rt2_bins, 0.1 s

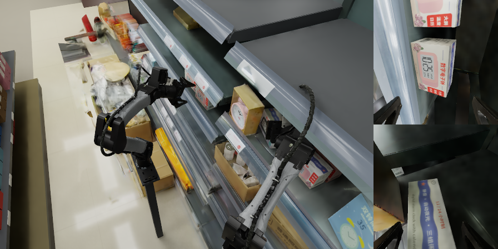R 424 -1 225, 42 78 -47, 89 -46 2, 77. L 288 426 82, 91 2 -42, 42 1 91, 92. Camera -91 -382 823, 28 62 -73, 91 -41 0

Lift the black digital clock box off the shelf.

0 128 129 129 128 127 128 56 128 128 128 128 128 128 0
